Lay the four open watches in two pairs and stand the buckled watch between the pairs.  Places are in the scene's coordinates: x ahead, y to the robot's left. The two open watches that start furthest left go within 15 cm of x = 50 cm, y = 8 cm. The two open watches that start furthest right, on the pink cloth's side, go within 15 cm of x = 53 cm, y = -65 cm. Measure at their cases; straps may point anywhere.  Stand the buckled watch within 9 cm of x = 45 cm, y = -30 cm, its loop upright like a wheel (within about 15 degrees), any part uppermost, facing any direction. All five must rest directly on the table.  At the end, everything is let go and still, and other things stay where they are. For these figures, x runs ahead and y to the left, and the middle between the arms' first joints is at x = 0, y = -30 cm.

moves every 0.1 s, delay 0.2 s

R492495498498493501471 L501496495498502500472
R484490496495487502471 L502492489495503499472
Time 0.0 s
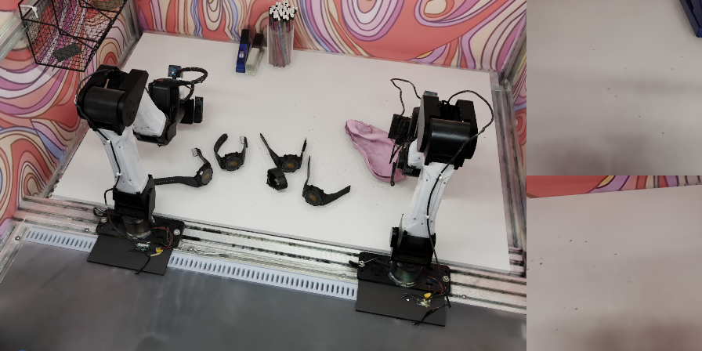C549 R601746506527536589595502470093 L444747528505542591600505492093

R476485494493480503484 L503487482493505499485
R471482494492476503500 L504485478492506499500
R467487494490473503500 L504491475489506499500
R463492492487472502500 L504497473487507500500
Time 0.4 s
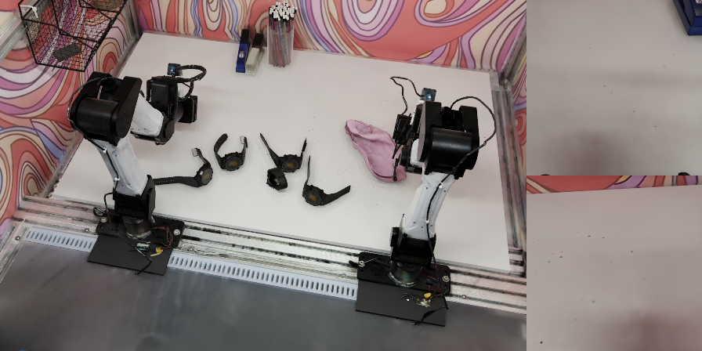C549 R597743504517539590598503480064 L445743525508544590599504489065

R461496490486471502500 L504499473486507500500
R460496488486471501500 L505497473487507500500
R460498486487471501500 L505497473487507500500
R459498485487471500500 L505497472487507500500
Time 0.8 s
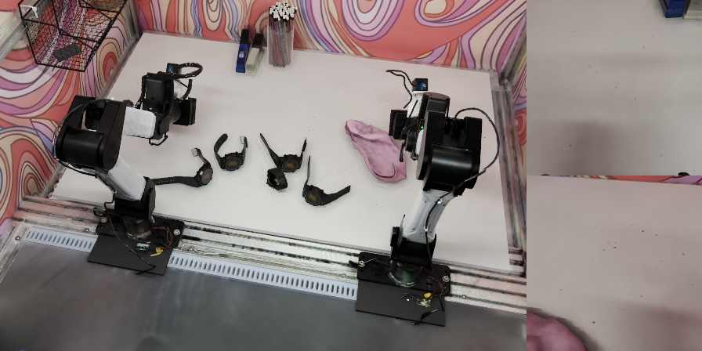C549 R588738504494548588600504505064 L446741517514552584598501482065

R459499484488471500500 L506498471487508500500
R458497484488470499500 L506498470488508500500
R457498483488470499500 L506499470488508501500
R457500483488470498500 L506499470488508501500
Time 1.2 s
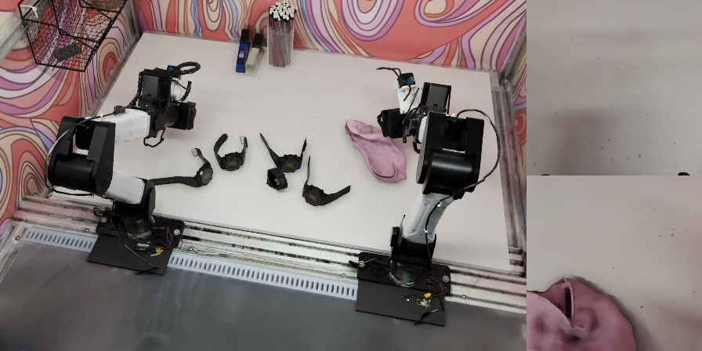C549 R580738502475556579596505526064 L448740510519560578597499477065

R458505481487470498500 L507499470489508501500
R459507479486471497500 L506498470489508501500
R460506479487471497500 L507498469489509501500
R461504478488471497500 L507497469489509501500
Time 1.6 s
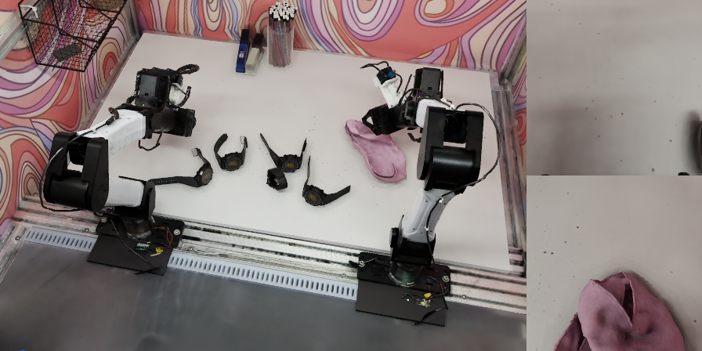C549 R568736499456565562584506554064 L449741500524569568596496471065

R462504478488471496500 L507496469490509501500
R462504477488471496500 L507497468490508501500
R463504477488471495500 L506497468489508502500
R464504476488472495500 L506496468489508502500
